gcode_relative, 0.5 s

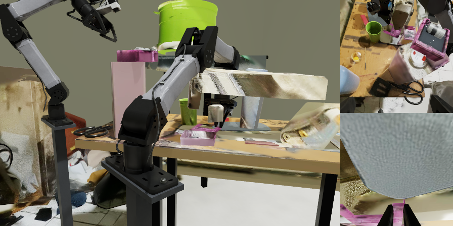R 416 -198 24, -25 -10 -96, 35 -94 1, 14. L 171 149 345, 34 -65 -68, -77 -61 19, 92. Camera -265 -733 238, 63 75 -20, 77 -64 1

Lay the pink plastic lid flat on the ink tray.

T1 G91 G1 X40.0 Y19.2 Z21.8 A3.0 B-9.6 C0.8 S0.0
